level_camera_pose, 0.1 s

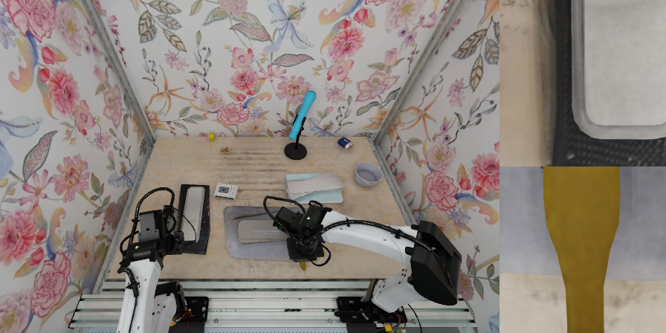R 165 788 263, 4 100 -2, 100 -4 7, 17. L -259 770 315, -1 87 49, 100 0 2, 39. Camera 863, 0 77 64, 100 1 0
R541697316504600498600496507017 L435692329499587549600500502039

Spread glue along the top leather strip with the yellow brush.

R550698316501600499599499510012 L435693329498587549600501502038
